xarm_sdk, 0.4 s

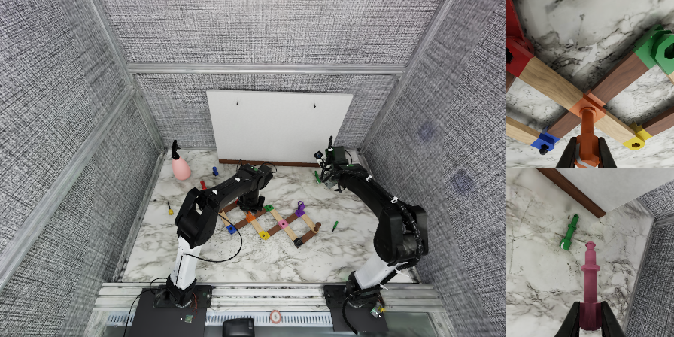R 437 -291 154, 57 -24 -78, 35 -79 50, 19. L 301 66 76, -6 2 -100, -25 -97 -1, 19. Camera -124 59 886, 64 0 -77, 0 -100 0
right.set_servo_cartesian([437.2, -291.1, 153.6, 147.3, -21.4, 37.3])
right.set_gripper_position(174)
left.set_servo_cartesian([301.0, 66.2, 76.0, -179.7, 3.7, -14.6])
left.set_gripper_position(177)

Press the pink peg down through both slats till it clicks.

right.set_servo_cartesian([400.3, -252.6, 162.6, 141.9, -8.2, 55.0])
right.set_gripper_position(50)
left.set_gripper_position(52)
